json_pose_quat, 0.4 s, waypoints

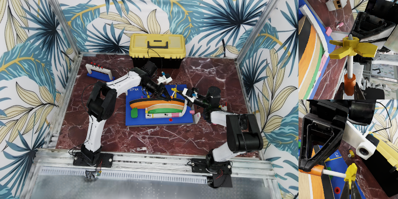R 343 -128 163, 47 87 -13, 82 -38 43, 3. L 300 -73 157, -39 -84 -38, -29 -28 92, 13. Camera -179 10 979, 50 2 -87, 5 -100 1
{"right": {"position": [0.343, -0.128, 0.163], "rotation": [0.202, -0.546, -0.519, -0.626], "gripper": 0.003}, "left": {"position": [0.300, -0.073, 0.157], "rotation": [0.551, 0.796, -0.236, -0.081], "gripper": 0.013}}

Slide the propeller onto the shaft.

{"right": {"position": [0.332, -0.122, 0.163], "rotation": [0.205, -0.539, -0.522, -0.628], "gripper": 0.000}, "left": {"gripper": 0.000}}
